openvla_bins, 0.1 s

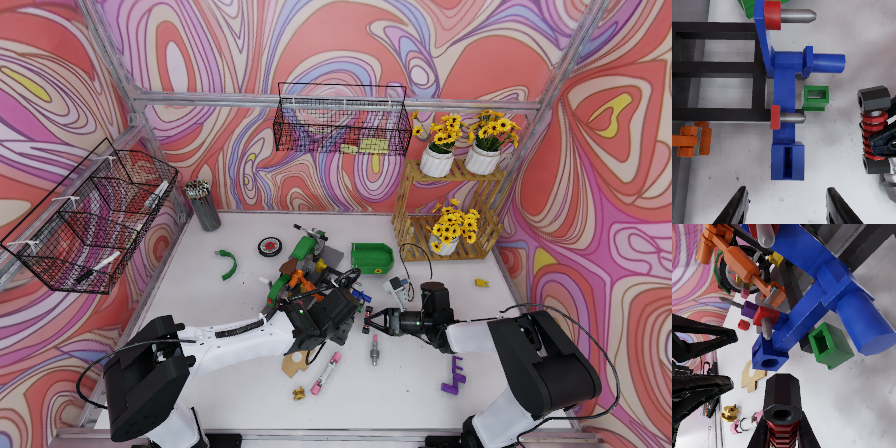R 92 260 796, -92 8 37, 38 26 89, 15. L 6 245 772, 26 16 95, 88 35 -31, 46. Camera 818, 2 -70 -72

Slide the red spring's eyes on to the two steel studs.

128 125 128 128 126 134 0 128 128 128 128 128 128 131
